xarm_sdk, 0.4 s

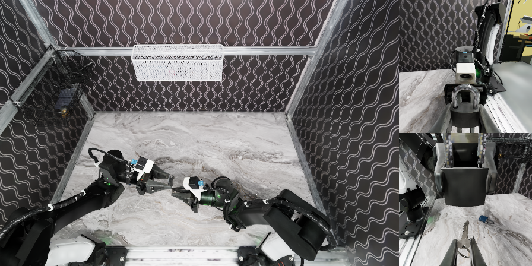R 184 21 177, 17 98 -3, 99 -17 -1, 15. L 189 40 250, -18 -98 -1, -98 18 0, 32. Camera -121 -66 892, 63 0 -78, 0 -100 0
right.set_servo_cartesian([184.2, 21.1, 176.9, -151.2, -88.3, 51.4])
right.set_gripper_position(139)
left.set_servo_cartesian([189.2, 39.6, 249.7, -172.4, -89.7, -108.1])
left.set_gripper_position(291)

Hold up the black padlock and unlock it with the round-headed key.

right.set_servo_cartesian([183.9, -22.4, 161.6, -167.1, -83.2, 67.0])
right.set_gripper_position(0)
left.set_servo_cartesian([208.4, 52.7, 243.9, -155.8, -89.6, -118.1])
left.set_gripper_position(0)
